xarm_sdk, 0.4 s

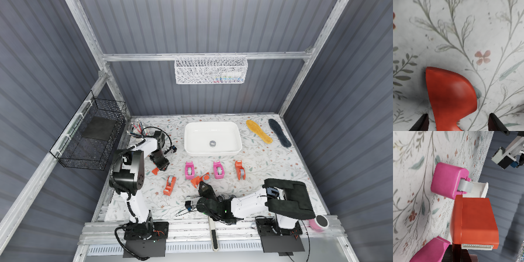R 188 42 81, 87 32 -39, 31 27 91, 9. L 323 273 28, -1 1 -100, -76 -65 1, 58. Camera -121 66 886, 63 0 -77, -2 -100 -1
right.set_servo_cartesian([187.7, 41.7, 81.3, 112.9, 8.0, 113.6])
right.set_gripper_position(78)
left.set_servo_cartesian([322.9, 273.1, 27.9, 179.7, 0.7, -49.3])
left.set_gripper_position(519)

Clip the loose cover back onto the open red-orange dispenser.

right.set_servo_cartesian([187.7, 41.7, 81.3, 112.9, 8.0, 113.5])
right.set_gripper_position(0)
left.set_servo_cartesian([327.1, 274.8, 18.8, 180.4, 0.0, -47.6])
left.set_gripper_position(530)
